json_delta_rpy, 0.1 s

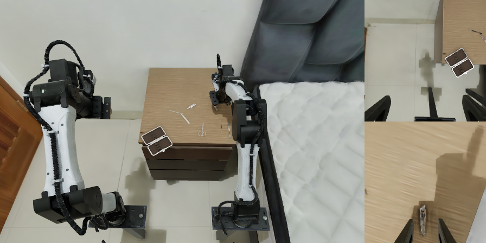R 539 -177 522, 38 12 -92, 29 -96 0, 31. L 270 280 792, 47 2 -88, 3 -100 0, 94. Camera -157 -20 1374, 56 1 -83, 2 -100 0

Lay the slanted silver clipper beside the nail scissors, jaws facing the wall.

{"right": {"position": {"x": 0.1, "y": 0.1, "z": -3.2}}}
